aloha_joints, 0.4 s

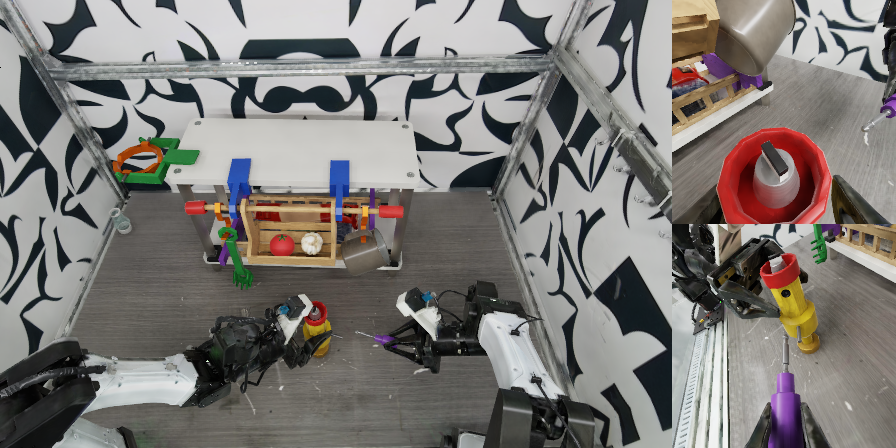R joints -12 73 42 -63 -65 -73, 200 -187 152, 15 90 -42, 89 -30 -33, 20. L joints -56 88 30 41 -2 1, 250 -39 143, 58 -77 -28, -80 -60 -1, 69. Camera -110 -83 889, 63 0 -77, -1 -100 -1
[-0.974, 1.533, 0.529, 0.719, -0.033, 0.010, 0.74, -0.203, 1.276, 0.730, -1.095, -1.143, -1.278, 0.21]

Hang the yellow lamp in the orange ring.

[-0.974, 1.538, 0.520, 0.711, -0.038, -0.003, 0.74, -0.203, 1.276, 0.730, -1.095, -1.143, -1.278, 0.00]
